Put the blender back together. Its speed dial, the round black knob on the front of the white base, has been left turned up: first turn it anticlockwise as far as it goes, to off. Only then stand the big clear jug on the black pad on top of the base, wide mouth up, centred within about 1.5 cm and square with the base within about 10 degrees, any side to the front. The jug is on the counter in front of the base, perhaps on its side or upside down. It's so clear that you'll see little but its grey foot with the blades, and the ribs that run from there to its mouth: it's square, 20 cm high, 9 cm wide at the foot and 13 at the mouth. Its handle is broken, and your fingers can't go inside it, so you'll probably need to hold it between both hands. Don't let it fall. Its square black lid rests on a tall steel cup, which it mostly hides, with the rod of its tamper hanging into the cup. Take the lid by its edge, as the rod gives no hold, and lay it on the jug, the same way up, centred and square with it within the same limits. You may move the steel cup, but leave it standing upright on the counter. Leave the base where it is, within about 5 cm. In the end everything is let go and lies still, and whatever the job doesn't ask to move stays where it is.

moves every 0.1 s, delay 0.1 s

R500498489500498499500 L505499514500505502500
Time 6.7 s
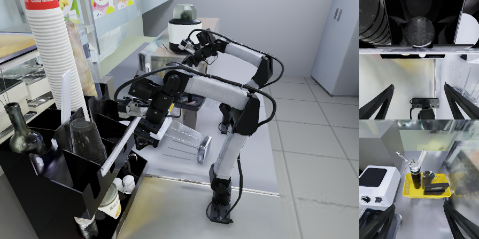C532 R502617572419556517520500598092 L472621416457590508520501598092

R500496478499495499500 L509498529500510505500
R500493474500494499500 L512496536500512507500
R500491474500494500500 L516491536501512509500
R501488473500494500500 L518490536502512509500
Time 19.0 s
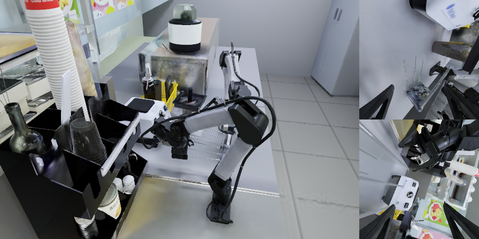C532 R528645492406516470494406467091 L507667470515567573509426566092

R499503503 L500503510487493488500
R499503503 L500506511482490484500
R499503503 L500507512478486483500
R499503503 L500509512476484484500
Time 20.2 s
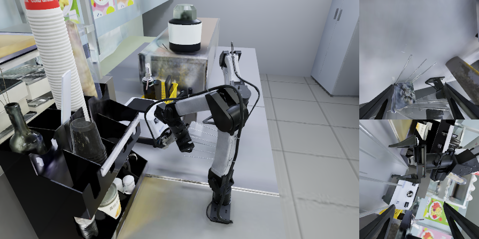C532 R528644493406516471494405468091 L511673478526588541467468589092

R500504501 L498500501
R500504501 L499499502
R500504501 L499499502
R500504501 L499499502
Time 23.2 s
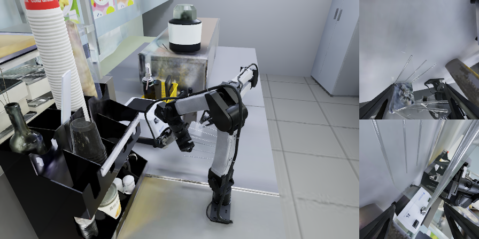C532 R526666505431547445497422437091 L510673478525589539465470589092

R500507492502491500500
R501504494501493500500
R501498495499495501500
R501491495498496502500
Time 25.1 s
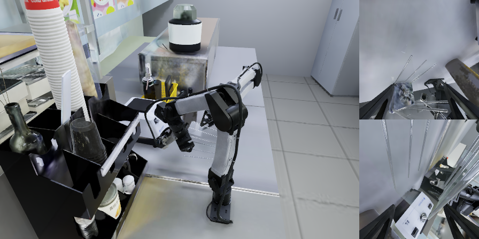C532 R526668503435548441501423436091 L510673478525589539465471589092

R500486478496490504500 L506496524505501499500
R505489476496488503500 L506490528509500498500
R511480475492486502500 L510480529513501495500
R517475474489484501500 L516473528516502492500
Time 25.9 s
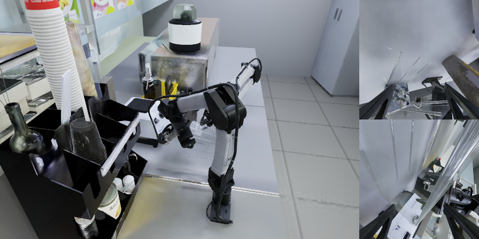C532 R525665498436542436507421440092 L512672485525587542467467589092

R518444480486488507500 L525446521519503494500
R518435480484489508500 L524441520519503495500
R519429482483491507500 L523437518519502496500
R520426483483492506500 L521435517518502498500
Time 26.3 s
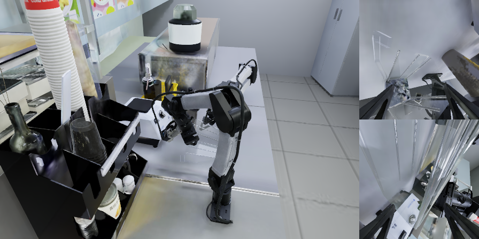C532 R529661497437542435511422439092 L516666484526587543468466588092

R520428483484493505500 L521436516518501498500
R519433484485495503500 L520438515518501499500
R517436485484496502500 L520442514518501499500
R516438486484498500500 L520444514518501498500
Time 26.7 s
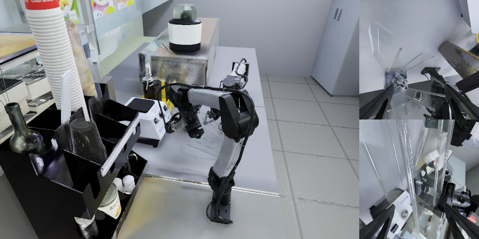C532 R533652495437540433515422439092 L520655483523586545469463587092

R513441487484499499500 L520447514517501498500
R511443488484500498500 L520450513517501498500
R509444489484501498500 L519451513517502497500
R509444489483502499500 L518451513517502497500
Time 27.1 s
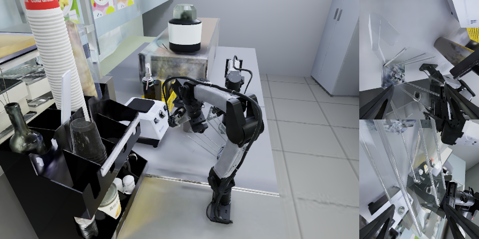C532 R537646494436540435513422439092 L523647482519585548470458586092

R507443490484502500500 L517451513517502497500
R505443491484502500500 L517451513517502497500
R504443492484503500500 L517451513517503497500
R504444493485503500500 L517452513517503497500
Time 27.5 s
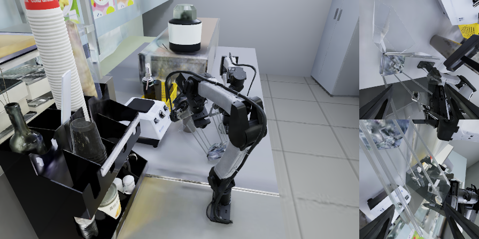C532 R538640494432538437512421439092 L524640481516584552471454584092

R503452492486505500500 L516464513518504498500
R502460492487507500500 L517476511518506499500
R502478491488506499500 L518488511516506497500
R503491491489504497500 L520500511513507495500
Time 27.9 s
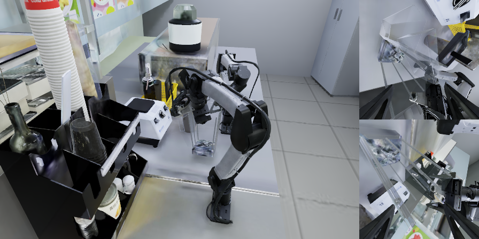C532 R538637494428537442511423437092 L524635481510581557473447580092

R504496492488503496500 L521506511511507493500
R505500491489502496500 L523507510510507492500
R508498489490500494500 L523502508509506492500
R510501489493497492500 L523502507508506492500
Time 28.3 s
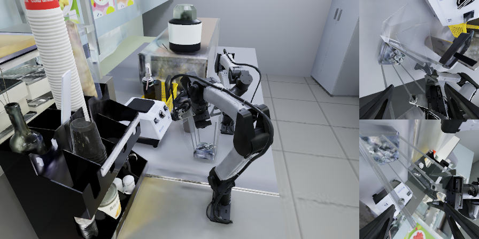C532 R539640494426537444507422438092 L525640481509580559475444579092

R507503494497499495500 L518510502503505493500
R503505499500501498500 L514519495498503496500
R502501503500501499500 L507521491496501498500
R501495507498502499500 L498522486494498501500
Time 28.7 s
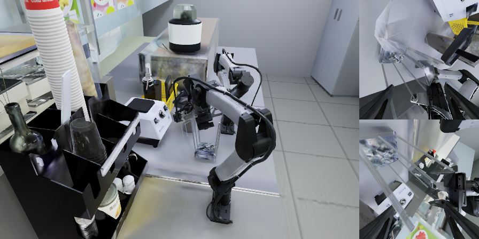C532 R540642494426538445505421439092 L528642480511579560476443579092

R502489510497501499500 L494514485496498502500
R503483510494501498500 L495510484498499502500
R504481509493501497500 L497506484
R503482509493501497500 L499502485501502503500
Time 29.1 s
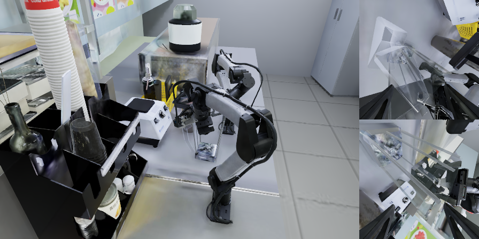C532 R540643498426540447505424435092 L527645476510582556474447581092

R502488504494501497500 L500502489501502502500
R501493500496500498500 L499502496
R501493498496500498500 L499503498
R501493498497500499500 L499503498
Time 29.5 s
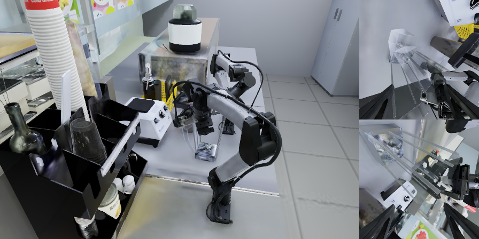C532 R541642499426541447504423436092 L527644474509582557475446581092

R501493498497500499500 L499503498
R501493498497499499500 L499503498
R501493498 L499503498
R501493499 L499503498
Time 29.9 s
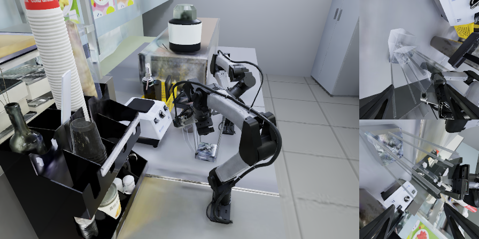C532 R541642499426541447503423436092 L527644474509582557475446581092

R501493499 L500503498
R501493498 L501503498
R501493498 L501503498
R501493498 L501503498
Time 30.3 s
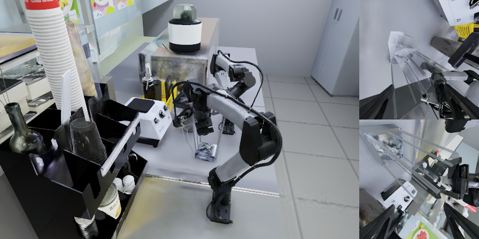C532 R541642499426541447503423436092 L526644474509581557476446581092

R501493498 L501502498
R501493498 L500502498
R501493498 L500502499
R501493498 L501502499
R501495499 L501502499
R501497499 L501502499
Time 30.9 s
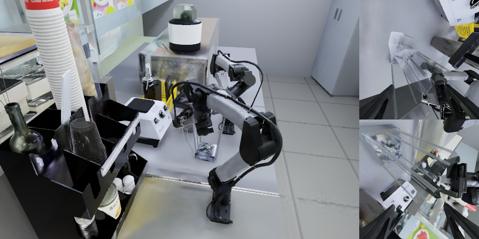C532 R541641499426540446503422438092 L526645474509581557476446581092

R500498499 L501502499
R501498499 L501502499
R500498499 L501502499
hold
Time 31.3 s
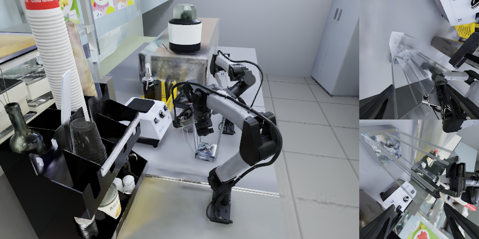C532 R541641499426540445503422438092 L526645474509582557476446581092

hold
hold
hold
hold
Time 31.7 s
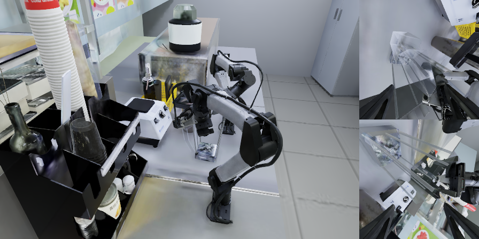C532 R541641499427540445504422438092 L527645474509582557476446581092

hold
hold
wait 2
R500496501497503498500 L493496499499501505500
R500492501493505496500 L486492498497503510500
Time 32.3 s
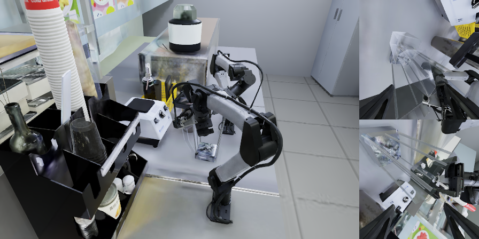C532 R541640499427540444504421438092 L527645474509582557476446581092

R498492503491507494500 L482488497497506514500
R497495504491507494500 L480485498497507516500
R497497504490508493500 L479486500496510518493
R497496505489509491500 L479489503495512519493
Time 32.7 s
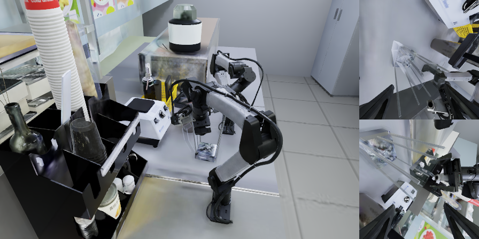C532 R541637499427540444496416446092 L523643473504584554485447583091

R496495506487511490500 L477491506495513521494
R496494506486511490500 L477492507495513521500
R496496505486511490500 L476492509494513521495
R496496505486511490500 L476492511494513522500
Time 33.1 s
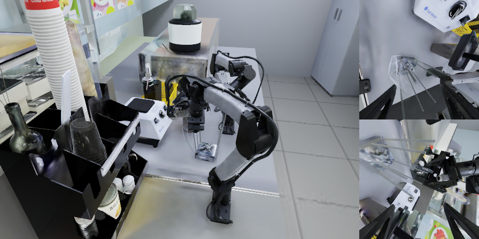C532 R541635500427540444484411457092 L517642474496587550503450587083

R496496505486511489500 L476493513494514522495
R496495506486511489500 L476494513494514522500
R496495506485512488500 L475495515493514522495
R497495505484512488500 L474496517492515523500
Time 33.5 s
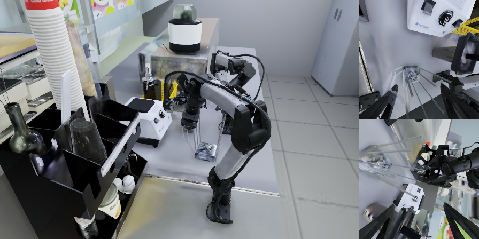C532 R541633501427540444471409472092 L511642477486588546522458588077

R497495505483513487500 L474496518491515524494
R497496505483513487500 L473496518490516525500
R497496504483513487500 L474496518490516524495
R497496504483512487500 L474496518490515524500
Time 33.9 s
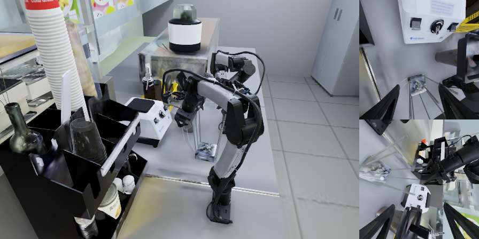C532 R540630503427541445457410490092 L504644482475588541541471586070

R497496504484512487500 L476496518490514523495
R497497504485512488500 L476496518491514523500
R498499503485511488500 L477496518491513522495
R498500503486511488500 L479496517490513521500
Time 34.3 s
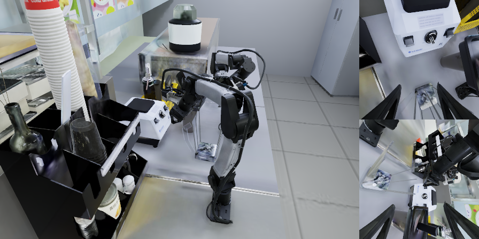C532 R540628504428541445446417509092 L498645488463585538557488581064

R498500502487510488500 L481500515488513520495
R498500501486510488500 L481502515488512520500
R499502501487510488500 L482504514488512519500
R499503500487510488500 L484509512486512519500
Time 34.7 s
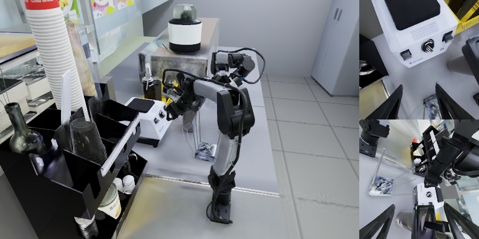C532 R540627504428541445438426526092 L492646493453581536567505574059

R499503499486510488500 L485510511486512518500
R499505498486510488500 L487512510485512518500
R499509498486510488500 L488512510485511518500
R499513499487510488500 L490512511485511519500
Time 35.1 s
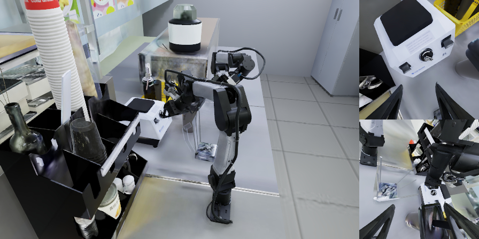C532 R540626504428541444432440542092 L487648498443574536573525564059

R499515500488510489500 L491512511485511519500
R498517500489510489500 L491513511485510518500
R498515500488510489500 L492513510484510518500
R498514501488510490500 L493513510484509517500
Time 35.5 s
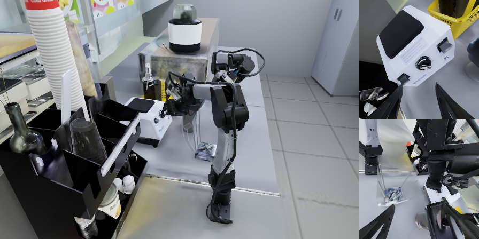C532 R540628503428542444430452553092 L485650503436567536573540555059

R498514501488509490500 L495513509485509516500
R498513501489509491500 L495512509486508515500
R498512502493507494500 L497510504488505511500
R498512501495506495500 L498510504489504510500
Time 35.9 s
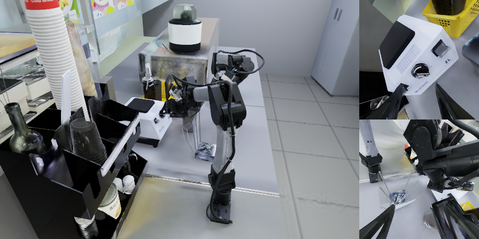C532 R540629503429541444430466563092 L484652507430561537571555544059

R497512501496506495500 L498509505491504510500
R497512501496506495500 L498510506491504510500
R498510501498505497500 L498506504492503506500
R498507501500503499500 L498500502495501504500
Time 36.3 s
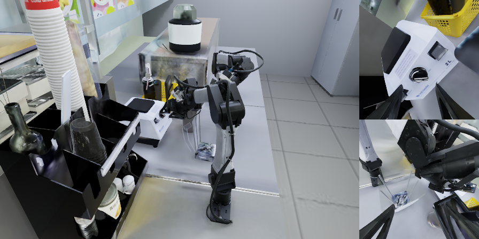C532 R540629503428541444432474568092 L483653509427557537568562539059

R498507501 L498498502497500503500
R498507501 L498498502498500502500
R498507501 L498498502
R498507501 L498498502
R498507501 L498498502
R498507501 L498498502
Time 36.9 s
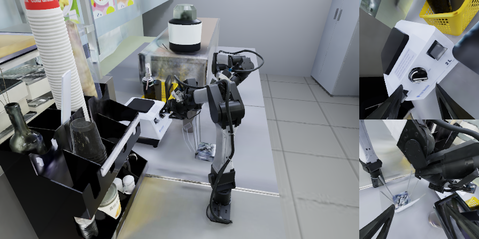C532 R540629503428541444432475569092 L483653509426557537568564537059

R498507501 L498498502
R499506501 L499498502
R499504501 L499498503
R499502501 L500498502
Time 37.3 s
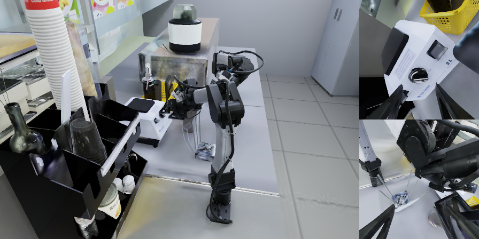C532 R540630503428542445432475569092 L483653509426557536567565536059

R499503500 L500498502
R499503500 L500498502
R499502500 L500498502
L500498502
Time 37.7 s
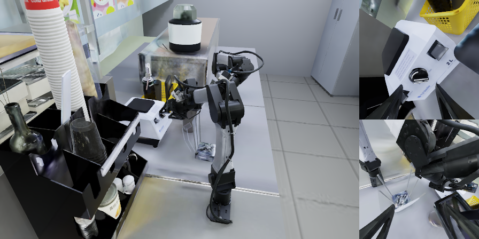C532 R539630503428542445432475569092 L482653509426557536567565536059

L500498502
L500499502
L501500501
hold
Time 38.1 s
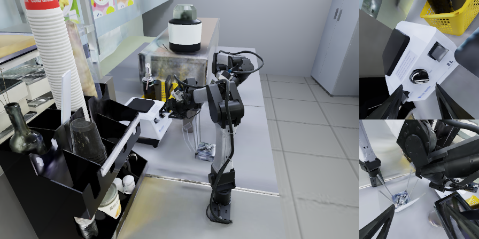C532 R539630503428542445433475569092 L482653509426556536567565536059

hold
hold
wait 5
L495501504
L491501507499501501500
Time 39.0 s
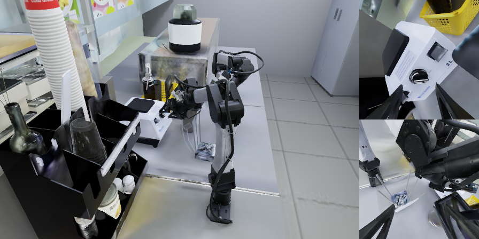C532 R539631503427542446433474570092 L482653510426556536567565536059

L489504509
L490505508499503501500
L489505507
L488505506499503501500
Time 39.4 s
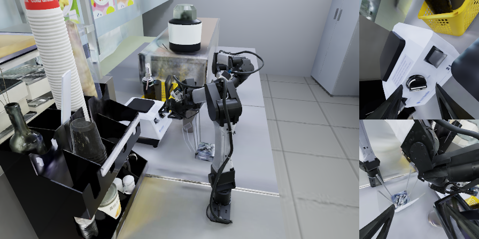C532 R539631503427542446433474570092 L481654512425556536566567534059

L491504505499502500492
L493503504500502500492
L493504504
L494505503
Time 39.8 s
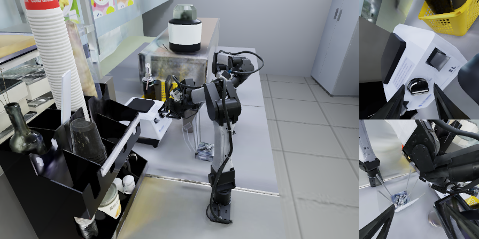C532 R539631503427542446433474570092 L480654513425555536565568532051

L494505503
L494505503
L495506501500501498500
L497507498500500498500
L497507499500500498476
L497507499500500498476
L497506499500500498489
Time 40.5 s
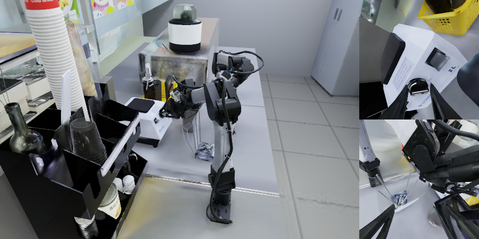C532 R539631503427542446433474570092 L480654513425555536565569532037

L497506499500501498492
L497506499500501498492
L497506499500501498492
L497506499516489490490
L497506499532477482490
L497506499545467476490
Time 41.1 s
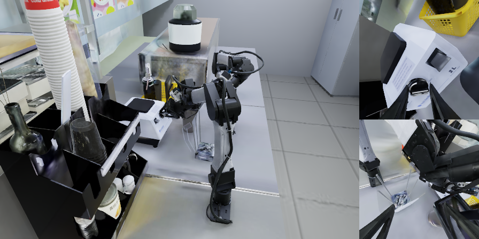C532 R539631503427542446433474570092 L480654513424555535565565539036

L497506498552461472490
L497507498556459470490
L498507499557458469490
L499508500556459469490
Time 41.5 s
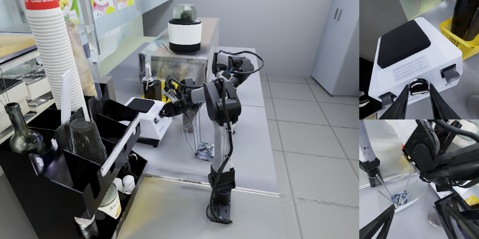C532 R539631503427542446433474570092 L479654512424555535554522581036

L500509501555459470490
L500509501555460470490
L500509501555460470490
L501509502554460470490
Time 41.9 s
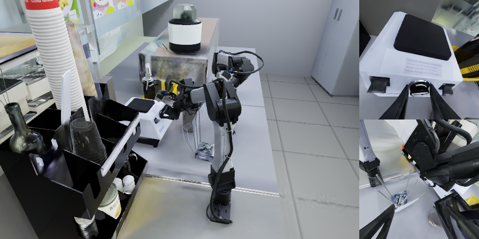C532 R539631503427542446433474570092 L479654512424556535517466592037

L501509502554460470490
L501508502545468476490
L501508502535475481490
L501508501524483486514
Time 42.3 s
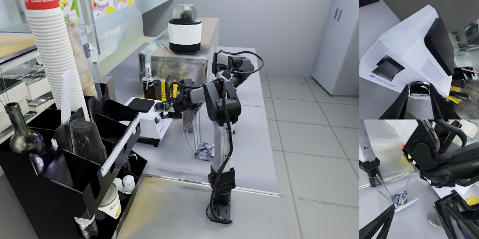C532 R539631503427542446433474570092 L479655512425556534481431570037

L501507501522485487508
L500507501514490491500
L499506499507495495500
L498506498503497497500
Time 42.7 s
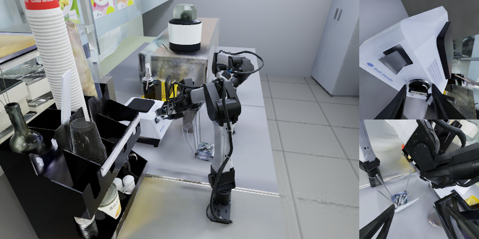C532 R539631503427542446433474570092 L480655513426557536466422553044

L498506498502498498500
L498506498
L503503494500498499509
L506500491500498499509
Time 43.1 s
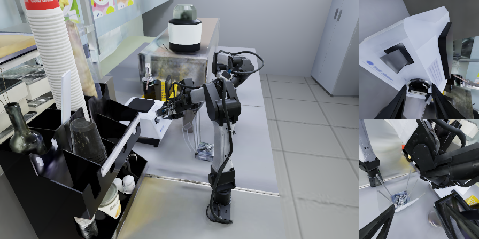C532 R539631503427542446433474570092 L480655513426557536465422551046

L508498490500498499505
L509496489500498500510
L510494488501498500510
L509491488501498501505
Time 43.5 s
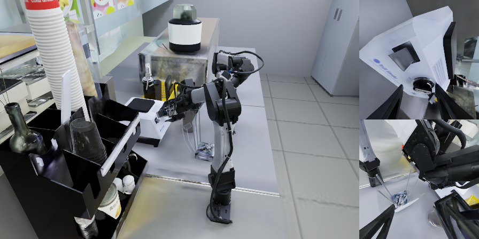C532 R539631503427542446433474570092 L482657512427559534463423552060

L509491487
L505493491
L502493494502499501500
L500494494485512509500
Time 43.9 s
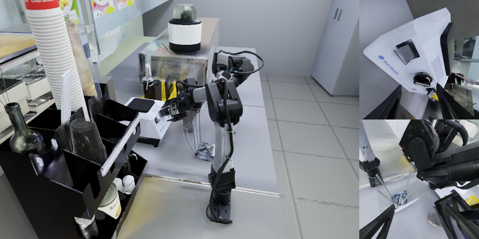C532 R539631503427542446433474570092 L484655512426558534463423552062

L501494494467526518500
L501494494453537526500
L501494494445543529500
L501495495441545531500
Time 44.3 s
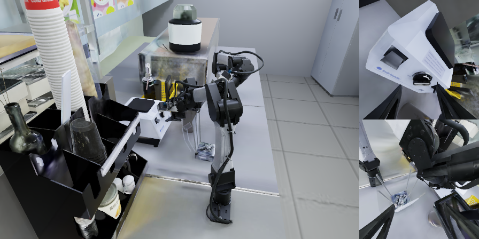C532 R539631503427542446433474570092 L483655511426558534488439578062

L501494495440547532500
L501494495439547533500
L501494495438548533500
L501495495455535524500
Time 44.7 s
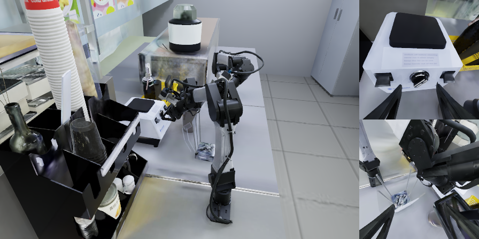C532 R539631503427542446433474570092 L483655511426558535539495592062

L502495495473521515500
L502495496487511508500
L502495496494505505500
L502495495497503503500
